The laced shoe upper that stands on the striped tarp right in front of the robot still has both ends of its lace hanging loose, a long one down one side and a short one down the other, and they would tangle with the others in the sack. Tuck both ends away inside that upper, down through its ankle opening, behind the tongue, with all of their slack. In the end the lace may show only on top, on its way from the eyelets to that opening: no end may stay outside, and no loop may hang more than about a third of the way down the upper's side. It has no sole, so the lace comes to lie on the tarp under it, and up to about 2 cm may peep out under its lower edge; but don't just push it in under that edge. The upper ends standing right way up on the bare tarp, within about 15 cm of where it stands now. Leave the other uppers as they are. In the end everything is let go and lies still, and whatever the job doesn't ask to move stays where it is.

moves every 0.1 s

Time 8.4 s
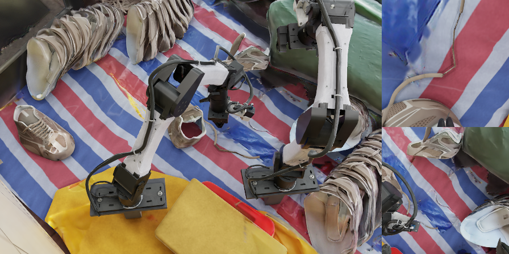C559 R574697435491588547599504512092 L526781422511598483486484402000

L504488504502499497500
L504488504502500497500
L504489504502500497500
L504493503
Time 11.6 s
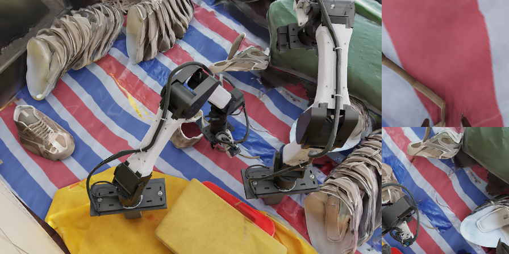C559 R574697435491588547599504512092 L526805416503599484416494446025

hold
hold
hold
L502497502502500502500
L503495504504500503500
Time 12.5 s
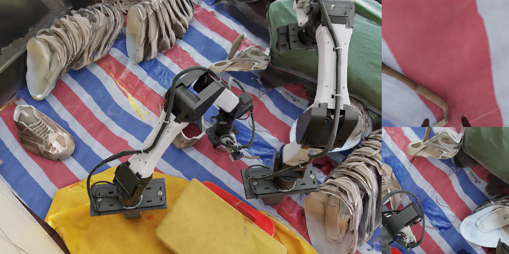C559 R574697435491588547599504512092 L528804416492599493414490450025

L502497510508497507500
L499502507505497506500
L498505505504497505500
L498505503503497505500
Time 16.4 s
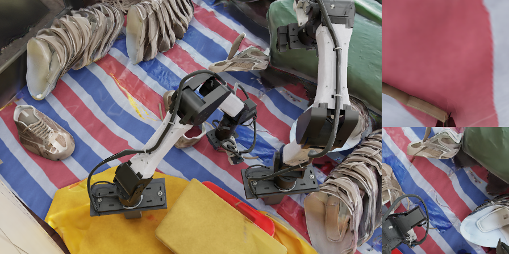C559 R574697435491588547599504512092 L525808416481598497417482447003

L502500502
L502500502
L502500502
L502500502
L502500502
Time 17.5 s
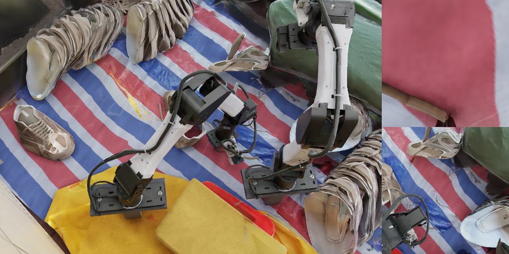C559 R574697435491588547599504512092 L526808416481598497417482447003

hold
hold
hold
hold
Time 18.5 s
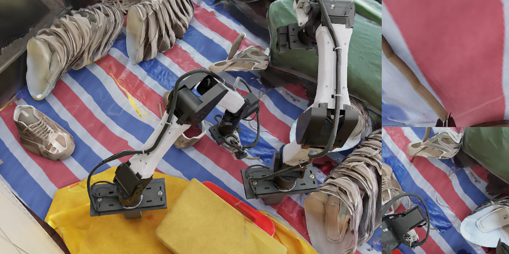C559 R574697435491588547599504512092 L530800419487599502417491445003

L513439514507471491498
L505446510504461493498
L503448510504455492498
L504446510504453491498
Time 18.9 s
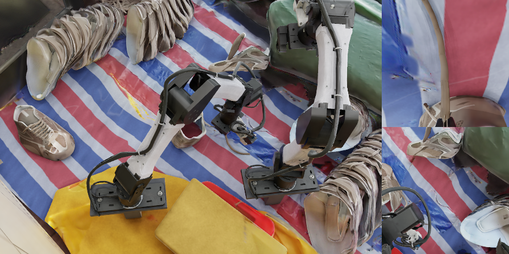C559 R574697435491588547599504512092 L529786422488599501440494420003

L505443510505451490498
L505443510505451490498
L503444509504451490498
L501445508504451491498
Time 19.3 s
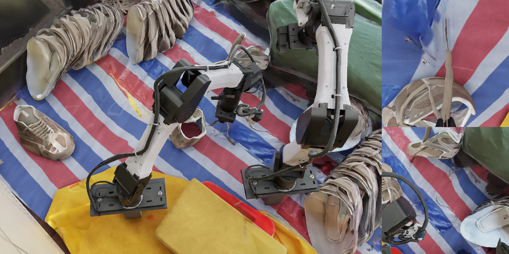C559 R574697435491588547599504512092 L528772424491600500482498402003

L499446507504451491498
L495444506505451491498
L491441506505451491498
L487440506505450491498
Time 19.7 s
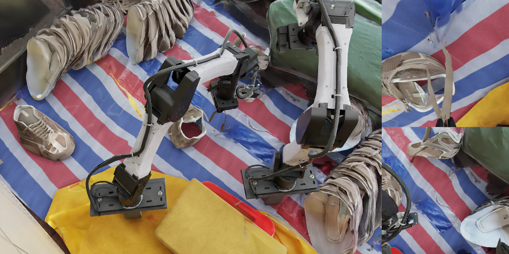C559 R574697435491588547599504512092 L523759426493600499529501404003

L485440506505450490498
L481446502504454491498
L479451499504458492498
L476459494503469493498
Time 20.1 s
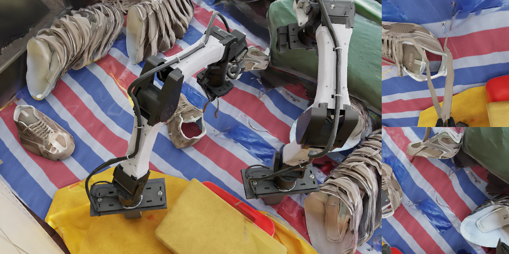C559 R574697435491588547599504512092 L516746427498600500567502426003

L473466490503479494498
L474475487502487496498
L475484484500491498498
L483492486499495498498
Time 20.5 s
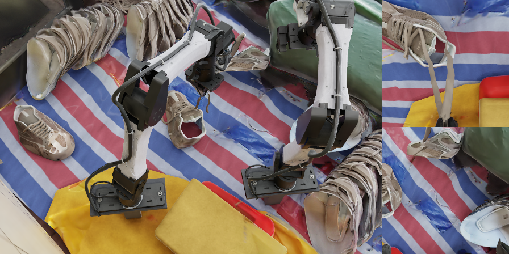C559 R574697435491588547599504512092 L509739425501600503576501435003

L489495489499497499498
L494495491
L495495492
L495495492
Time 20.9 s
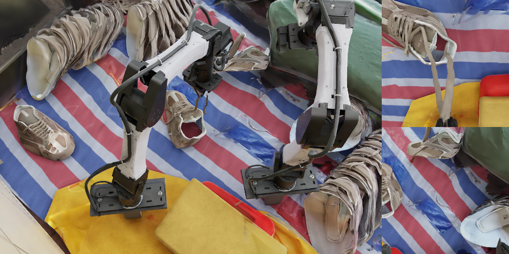C559 R574697435491588547599504512092 L507739424500600502577501436003

L495495492
L496495494
L498496496
L499499498
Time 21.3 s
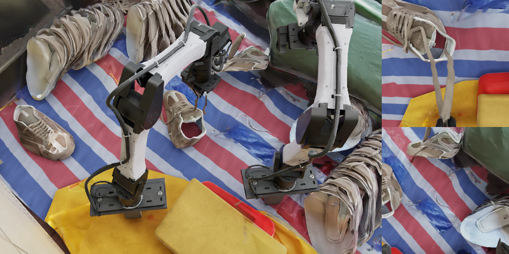C559 R574697435491588547599504512092 L507737423502600502578500437003

hold
hold
hold
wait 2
L497507500
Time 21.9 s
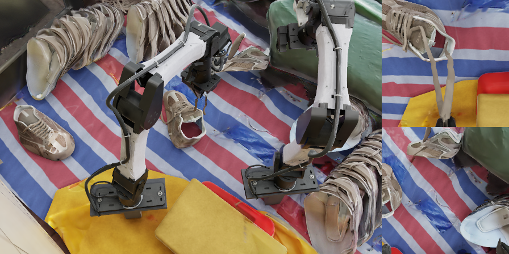C559 R574697435491588547599504512092 L506737422501600502578500437003

L495514499
L494518500
L494518501
L494517501
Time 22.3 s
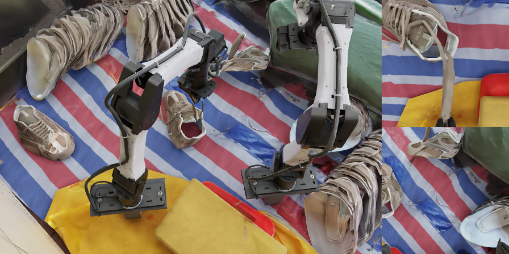C559 R574697435491588547599504512092 L504744422501600501579500439003

L495517502
L497521502
L498525502
L499529502
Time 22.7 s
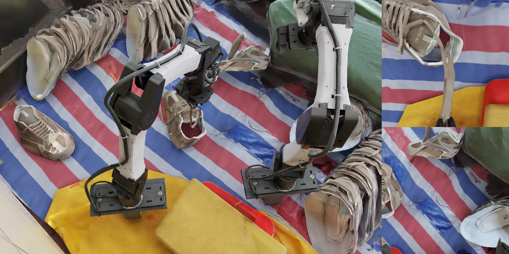C559 R574697435491588547599504512092 L502752422501600502579500439003

L500531503
L503532506
L505535507
L506538507497502501498
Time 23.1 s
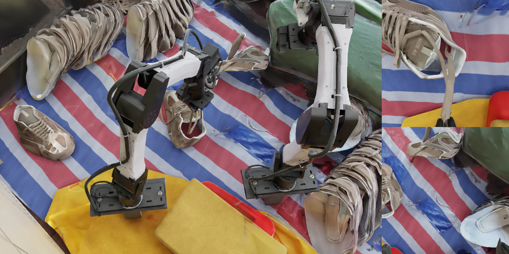C559 R574697435491588547599504512092 L504760424503600504579500439003

L505540506497502502498
L503542502497502502498
L501544498497502502498
L499540495497502502498
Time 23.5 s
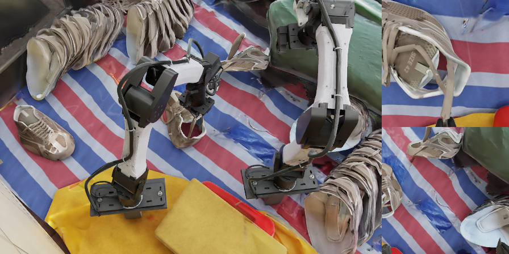C559 R574697435491588547599504512092 L505771425503600504579500439003

L499534494497502502498
L500523495498502502498
L500516497498502501498
L501512498
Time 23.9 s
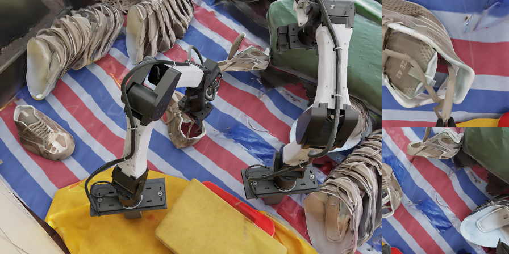C559 R574697435491588547599504512092 L504776425503600503579500439003

L501511498
L501510498498502501498
L501510498
L501508499
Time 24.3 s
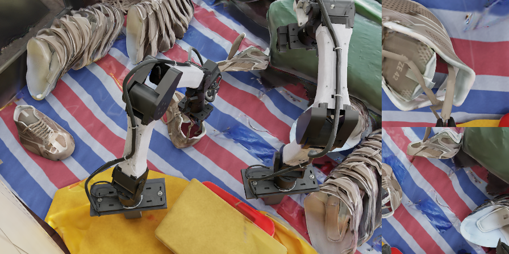C559 R574697435491588547599504512092 L504778424502600502579500439003

L501505500
L501502501
hold
hold
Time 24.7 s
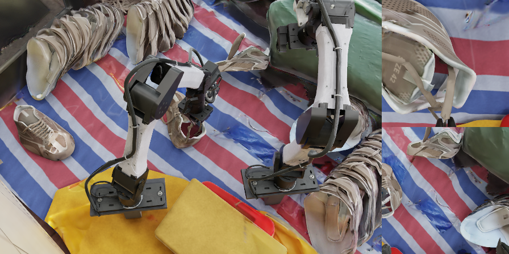C559 R574697435491588547599504512092 L504779424502600501578499438003

hold
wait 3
L501495502501507500498
L501492502501514500498
L501486503501526501498
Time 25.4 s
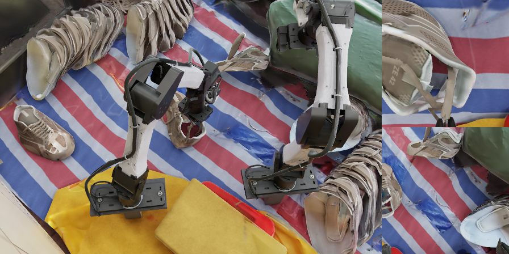C559 R574697435491588547599504512092 L504779424502600501573499432003

L501480504501535501498
L503475508502541499498
L504473511503545498498
L505471511504546498498
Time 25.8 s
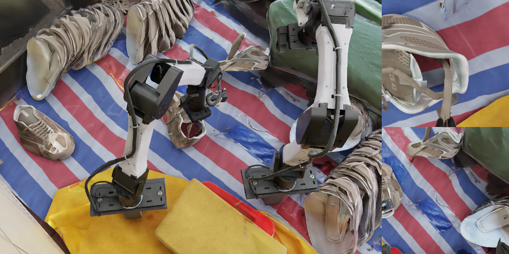C559 R574697435491588547599504512092 L504775424500600497542497409003

L505469510504547497498
L504467510504547497498
L504465512505547497498
L503464513505547497498
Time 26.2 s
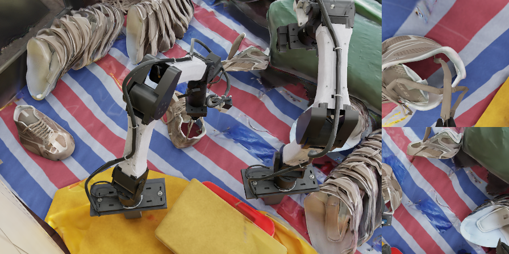C559 R574697435491588547599504512092 L505770425499600494497494400003

L502463512505547497498
L500466512505541497498
L500469512506535497498
L500475510506523497498
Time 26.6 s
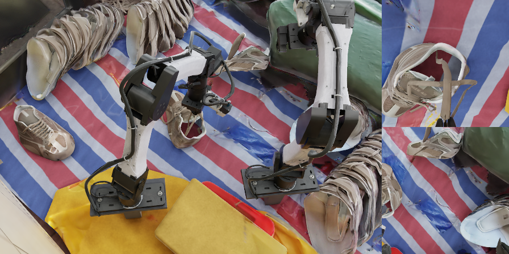C559 R574697435491588547599504512092 L506765426500600494459495409003

L500479508505513498498
L500482507505506498498
L500483507505503498498
L499483507505501499498
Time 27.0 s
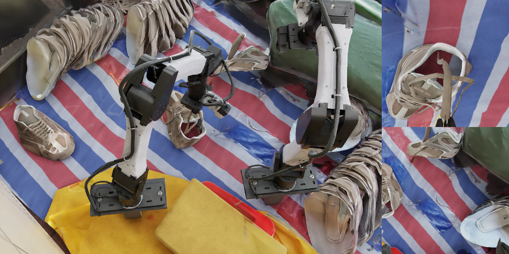C559 R574697435491588547599504512092 L506764426500600494451495413003

L499483507505500499498
L500485507504500499498
L500491504
L499497501
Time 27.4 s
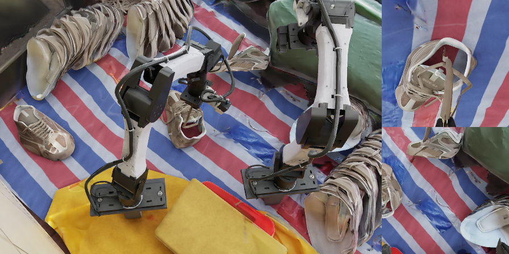C559 R574697435491588547599504512092 L506760428501600498451499413003

hold
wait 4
L503507502
L506513504
L507520503
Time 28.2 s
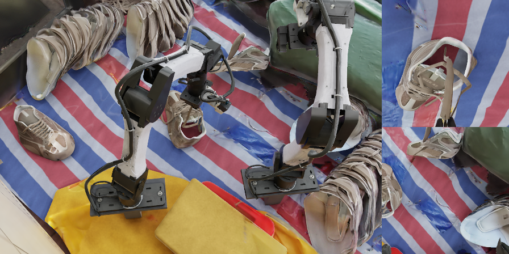C559 R574697435491588547599504512092 L506760429502600499451500413003

L508526504
L505533500497499501498
L502536497496499502498
L499537493496499503498
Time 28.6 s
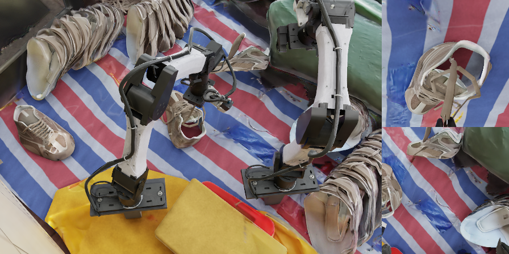C559 R574697435491588547599504512092 L509764433504600503451505413003

L497541488494499504498
L496535487493499504498
L495528487494499504498
L496522488495499503498
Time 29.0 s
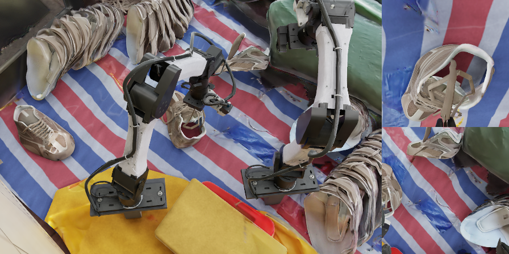C559 R574698435491588547599504511092 L509769433503600502451504413003

L496520488495499503498
L496519488495499503498
L496519488495499503498
L497516490495500503498
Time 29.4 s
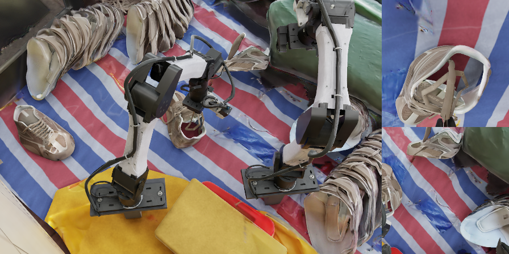C559 R574698435491588547599504511092 L508772431502600500452501413003

L499510493497500502498
L501504496
L502501498
hold
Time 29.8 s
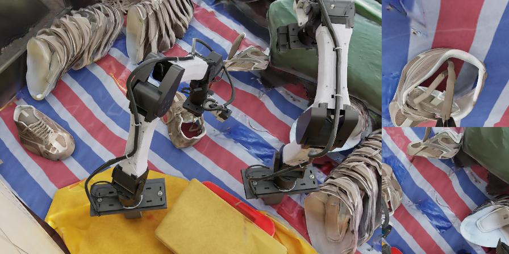C559 R574698435491588547599504511092 L508774430500600498452498413003

hold
hold
hold
L498510496500496500498
L497519492500492500498
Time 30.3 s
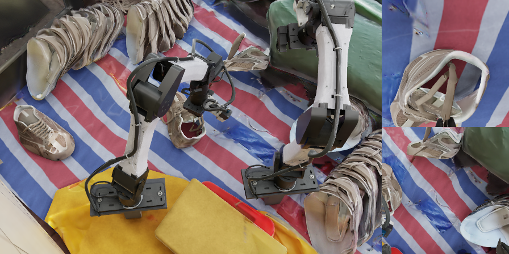C559 R574698435491588547599504511092 L508775430501600499453500412003

L493526485499489500498
L492528484498488501498
L493528487498486501498
L495528490499485500498
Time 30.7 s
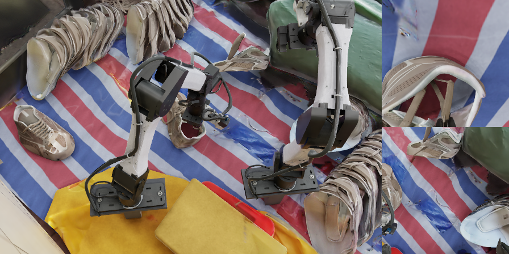C559 R574698435491588547599504511092 L506785426501600500464500407003

L496527493499484500498
L496527493498483501498
L497523495498485501498
L496520494498487501498
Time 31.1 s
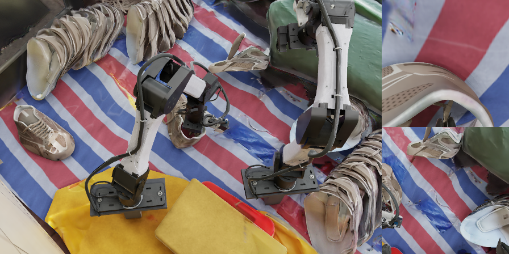C559 R574698435491588547599504511092 L505794425501600499478499402003

L497511495499491500514
L499504498500495500509
L500500499500497500505
L500500500
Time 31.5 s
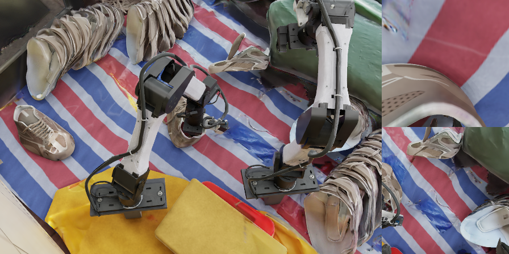C559 R574698435491588547599504511092 L504796424500600499484499401011

hold
hold
hold
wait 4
L501488502
